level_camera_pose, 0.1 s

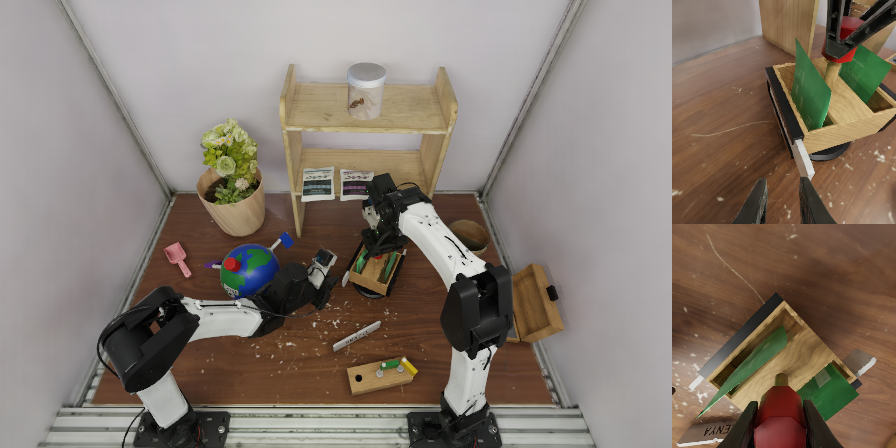R 111 729 515, -9 97 22, 94 1 33, 30. L -12 781 462, 62 44 65, 72 0 -69, 25. Camera 883, 0 77 64, 100 0 0
R528682379491597522594501533030 L497695366562544565572500431025

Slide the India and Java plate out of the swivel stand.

R529683377498597524600500509014 L497695366562544565572500431026
